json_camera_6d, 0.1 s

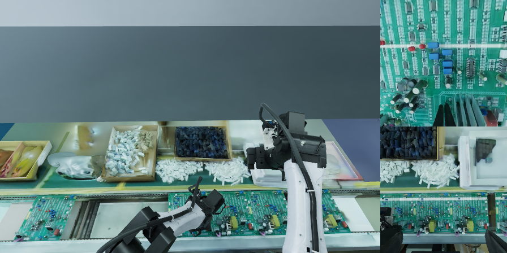R 238 115 656, -4 28 96, 100 1 3, 92. L 18 392 806, -8 51 86, 100 3 8, 0. Camera 947, 1 -69 -72
{"right": {"position": [0.238, 0.115, 0.656], "rotation": [-0.004, -0.961, 0.276, 0.999, 0.006, 0.035], "gripper": 0.092}, "left": {"position": [0.018, 0.392, 0.806], "rotation": [-0.016, -0.859, 0.511, 0.997, 0.028, 0.078], "gripper": 0.000}}

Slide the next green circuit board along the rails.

{"right": {"position": [0.240, 0.128, 0.662], "rotation": [-0.004, -0.955, 0.295, 0.999, 0.007, 0.035], "gripper": 0.050}, "left": {"position": [0.038, 0.382, 0.803], "rotation": [-0.019, -0.869, 0.494, 0.999, -0.002, 0.035], "gripper": 0.000}}
